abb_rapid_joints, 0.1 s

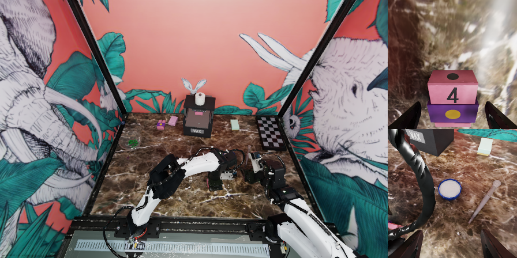R joints 14 45 22 -12 -5 -3, 265 -217 120, 77 28 -57, 35 -94 0, 70. L joints -58 125 97 -63 -1 24, 217 -46 23, -1 1 -100, -99 -13 0, 83. Camera -115 53 863, 64 1 -77, 2 -100 1
T_ROB_R: MoveAbsJ [14.4,44.9,21.8,-11.6,-5.2,-3.1], vmax, fine, tool0;
T_ROB_R: g_MoveTo 69.5;
T_ROB_L: MoveAbsJ [-58.4,125.1,97.2,-62.7,-1.0,23.9], vmax, fine, tool0;
T_ROB_L: g_MoveTo 83.4;

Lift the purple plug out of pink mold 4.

T_ROB_R: g_MoveTo 70.0;
T_ROB_L: MoveAbsJ [-58.4,125.2,97.4,-62.9,-1.0,23.9], vmax, fine, tool0;
T_ROB_L: g_MoveTo 84.2;
